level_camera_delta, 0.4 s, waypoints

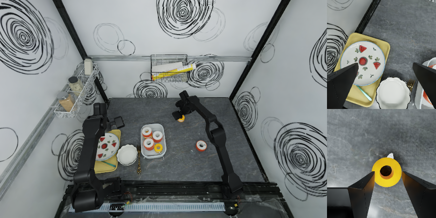R 146 838 641, -15 95 26, 86 0 52, 43. L -314 657 409, -21 85 48, 91 -1 42, 85. Camera 896, 0 77 64, 100 0 0

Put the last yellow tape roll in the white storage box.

R500508500500500500531 L500500500500499501499
